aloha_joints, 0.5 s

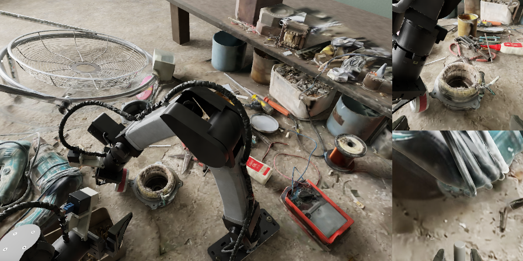R joints 26 107 62 -13 -20 -27, 365 15 56, 29 52 -80, 86 -51 -2, 24. L joints -29 40 12 10 31 10, 193 22 171, 45 -85 -27, -88 -47 -1, 93. Camera -117 3 702, 55 -38 -74, -57 -82 0
[-0.507, 0.706, 0.210, 0.175, 0.549, 0.183, 1.00, 0.461, 1.869, 1.086, -0.232, -0.347, -0.475, 0.26]

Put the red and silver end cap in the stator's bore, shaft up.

[-0.507, 0.706, 0.210, 0.175, 0.549, 0.183, 1.00, 0.497, 1.936, 1.346, -0.599, -0.220, -0.493, 0.26]
